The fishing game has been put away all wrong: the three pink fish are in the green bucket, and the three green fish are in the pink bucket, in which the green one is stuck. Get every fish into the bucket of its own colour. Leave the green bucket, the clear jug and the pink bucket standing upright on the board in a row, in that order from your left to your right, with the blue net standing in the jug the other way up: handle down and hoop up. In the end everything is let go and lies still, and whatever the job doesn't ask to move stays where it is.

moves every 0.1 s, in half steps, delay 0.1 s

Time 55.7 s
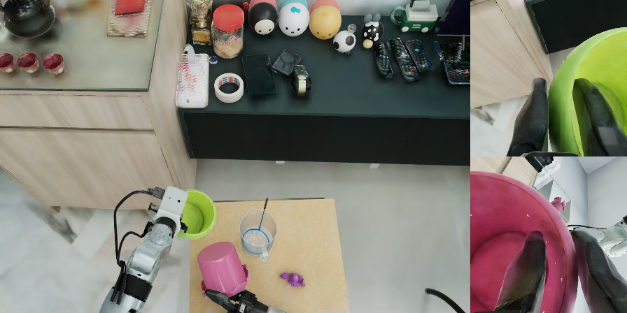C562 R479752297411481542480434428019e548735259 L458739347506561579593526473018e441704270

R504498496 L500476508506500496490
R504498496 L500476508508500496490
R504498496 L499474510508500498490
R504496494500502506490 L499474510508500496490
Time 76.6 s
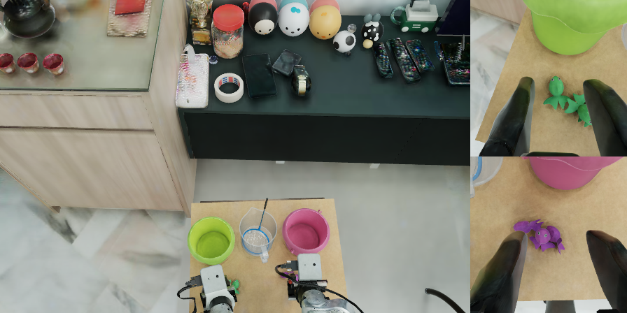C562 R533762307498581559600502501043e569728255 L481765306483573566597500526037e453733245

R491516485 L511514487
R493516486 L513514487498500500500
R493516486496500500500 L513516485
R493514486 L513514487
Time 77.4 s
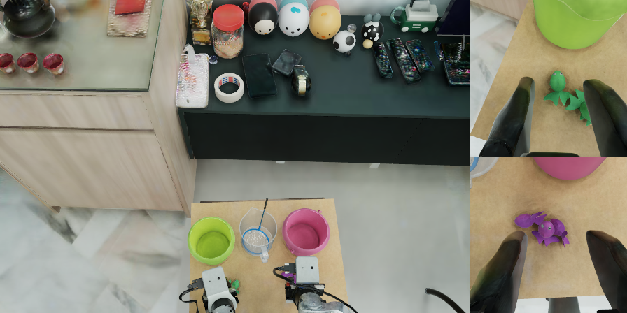C562 R532764305499581558600502499043e568729254 L482767304482574565596499528037e456734244

R493512486 L509508490498502502500
R493514486494498498500 L513510489
R491514485 L513512487
R491514485 L513512487
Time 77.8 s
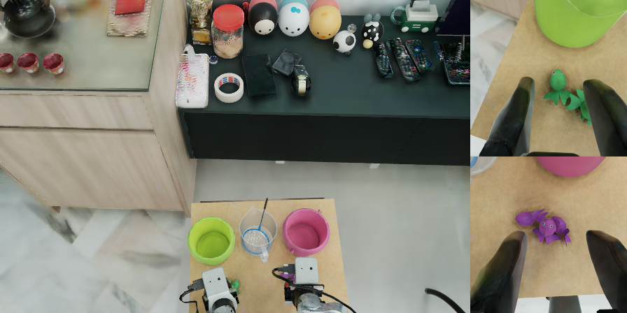C562 R532765305500582557600501499043e568729254 L481768304480574565596501529037e457735242

R491510487 L513512487498502500500
R491510487496498500500 L515512487e517508485
R491512487 L517512485e519508485
R491510487 L513508489
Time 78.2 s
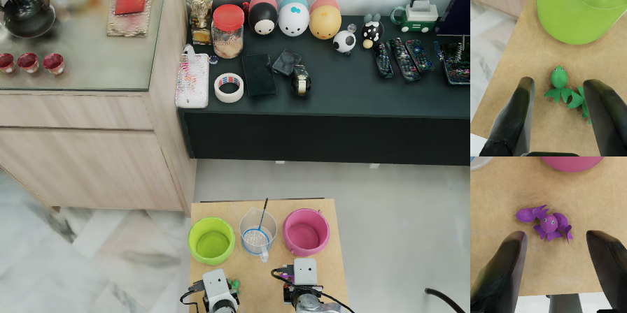C562 R531765304500583556600501499043e567729254 L482769304480574564595500530037e458736241

R493508490 L513506491
R495508490 L513506489
R493508490 L513506489
R495508490 L513506489
R495508490 L513504489
R495508490 L513506489
R495508490 L513506489
R495508490 L515504489
R495508490 L515504489
R495508490 L513504489
R495508490 L513504491
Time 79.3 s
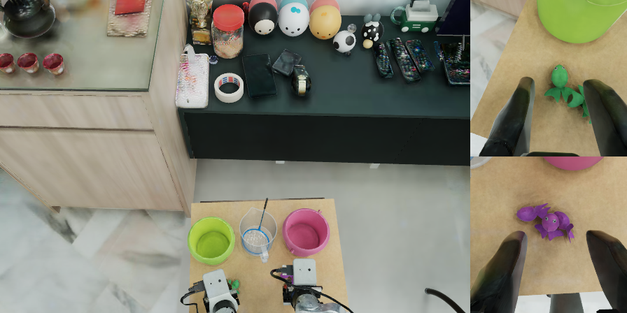C562 R531766304500583556600501499043e567730253 L481769304479574564595501530037e459736241

R496506492 L515504491
R496504494 L515506489
R496502496 L515506489
R498500498 L515504489
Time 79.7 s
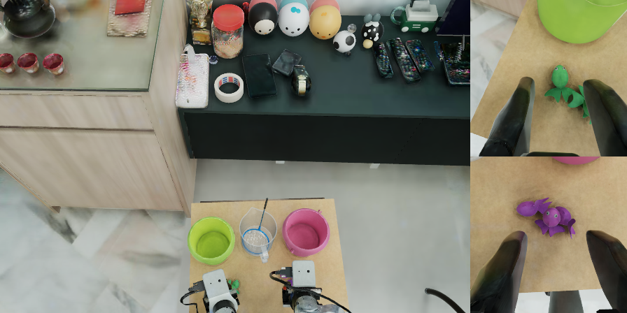C562 R531766303500583555600501499043e567730253 L481769304479574564595501530037e459736241

L515504489
L513504489
L513504489
L515504489
L515504489
L515504489
L515504489
L515504489
L515504489
L512504493
L508502496
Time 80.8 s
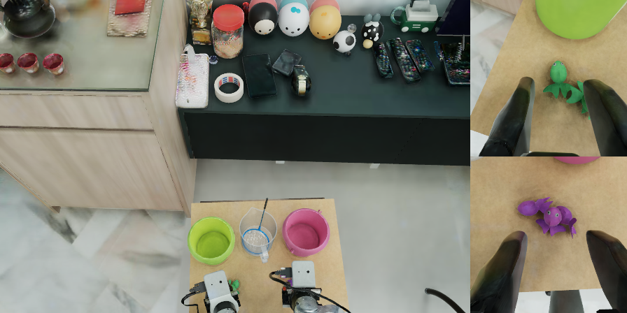C562 R531766303500583555600501499044e567730253 L482770303480574564596501529037e459736240

L504502498
L502502498
hold
R500502502502486500488
R502502504504470500488
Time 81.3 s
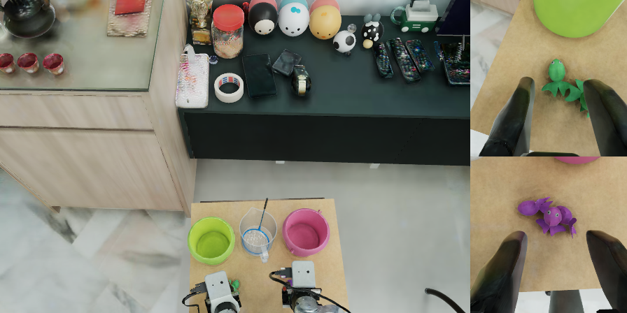C562 R530766303498583555600501502039e568729253 L483770303480574564596501528037e459736240

R502502504504460500493 L502502498
R500500504504456500500
R498500506504456502500
R500500508506456502500
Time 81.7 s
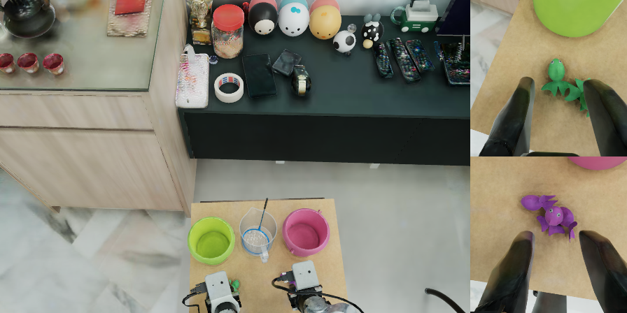C562 R531767303483582554596502527032e574724254 L483770303481574564596501528037e459736240

R501500510506456502500
R505500510506456500500
R505500510506456500500
R505500510504458500500
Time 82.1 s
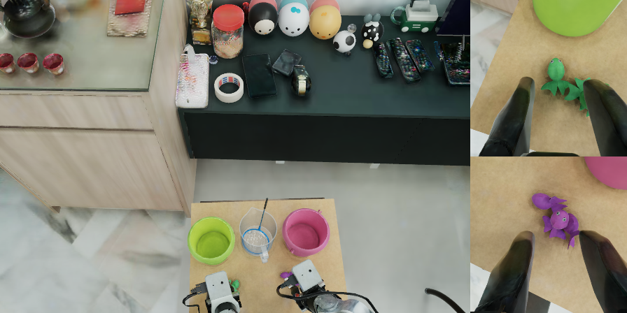C562 R531768303465581548583503556032e578718255 L483770302481574564596501528037e459736240

R503500510504474500500
R505500512504476500500
R505498512506470502500
R509496515506474500500
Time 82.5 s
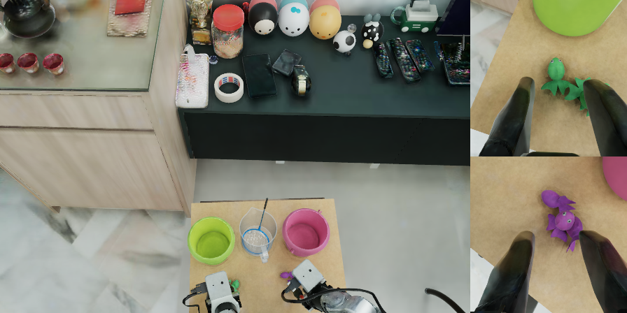C562 R531768303457580542573503568032e579715256 L483770302481574564596501528037e459736240

R507498512506474500500
R505498512506470500500
R509498513506476500500
R509498513506474500500
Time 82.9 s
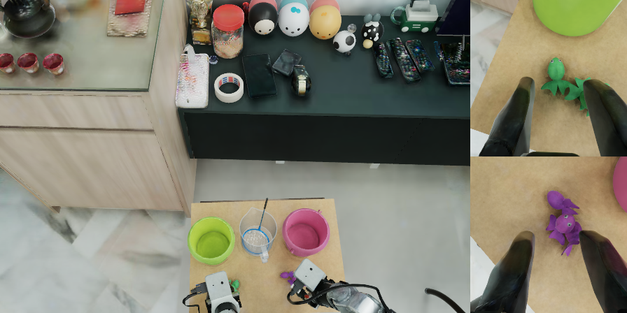C562 R532768303449579535560503580032e580713258 L483770302481574564596501528037e459736240

R509496515506470502500
R509496517506474500500
R511498513506474500500
R511498513504470500500
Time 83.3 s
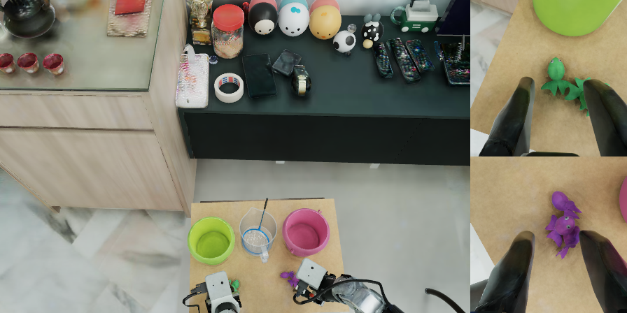C562 R532769304441577525543504590032e580712260 L483770302481574564596501528037e459736240

R509496515506474500500
R509496513504486500500
R505496510
R503494512
